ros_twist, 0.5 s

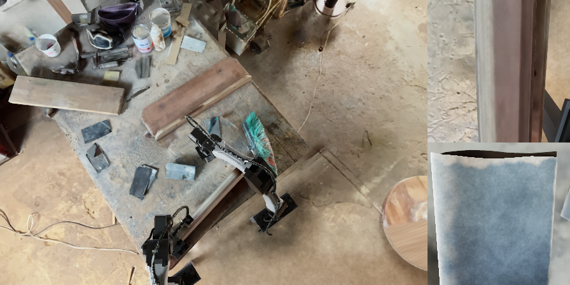R 426 -173 68, 21 -3 -98, -9 -100 1, 50. L 164 147 223, 3 -19 -98, -98 -21 1, 93. Camera 98 10 1415, 24 -17 -96, -57 -82 0

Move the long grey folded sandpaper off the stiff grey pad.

right_twist: {linear: {x: 0.136, y: -0.150, z: -0.009}, angular: {x: 0.00, y: -0.01, z: -0.48}}
right_gripper: {position: 0.028}
left_twist: {linear: {x: 0.000, y: 0.000, z: 0.000}, angular: {x: 0.00, y: 0.00, z: 0.00}}
left_gripper: {position: 0.093}
